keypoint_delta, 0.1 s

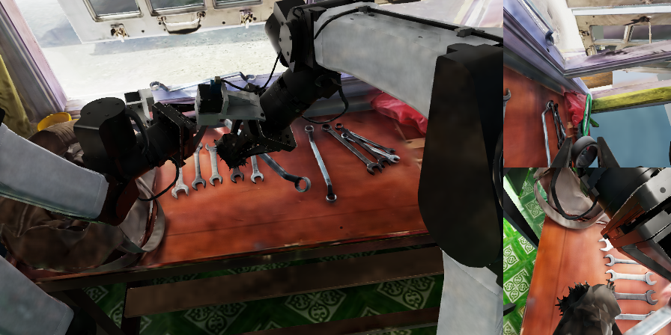R -48 393 391, -65 76 0, -20 -17 96, 23. L -103 393 481, 65 9 76, 20 -98 -6, 23. Camera 558, -4 75 66, 100 6 0

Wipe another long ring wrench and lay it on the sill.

R531498465498498525508506480 L499501500494521503503477501
